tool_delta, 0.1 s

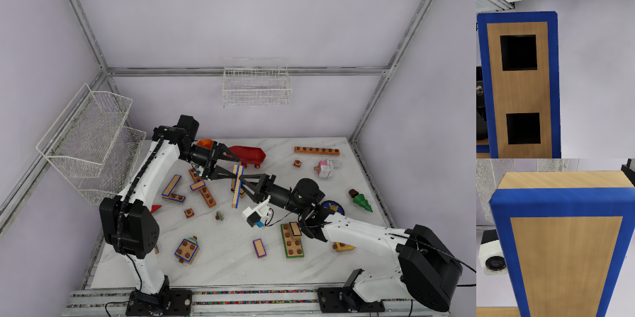R 16 571 396, -91 -10 39, 7 -99 -9, 31. L -9 562 440, 93 34 -14, 18 -9 98, 56. Camera 878, 0 76 65, 100 0 0

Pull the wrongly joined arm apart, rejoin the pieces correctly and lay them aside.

R496500499500497500469 L492499491499501504501
